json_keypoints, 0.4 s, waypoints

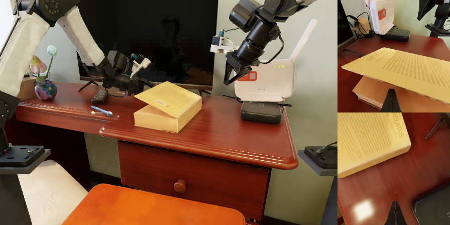R 255 -170 137, 39 38 -84, 70 -71 -1, 0. L 370 67 80, -8 -96 -25, -100 8 2, 0. Camera -410 -9 273, 94 3 -34, 3 -100 -1
{"right": {"points": [208.9, -215.7, 237.2, 248.3, -162.4, 136.7, 262.3, -176.7, 136.6]}, "left": {"points": [380.3, 182.4, 109.8, 360.5, 67.4, 80.0, 380.4, 65.8, 79.6]}}

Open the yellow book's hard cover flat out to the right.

{"right": {"points": [195.5, -247.2, 261.8, 232.4, -190.4, 160.6, 258.3, -222.5, 160.4]}, "left": {"points": [361.3, 152.8, 142.6, 345.3, 40.0, 103.6, 365.3, 39.1, 103.1]}}
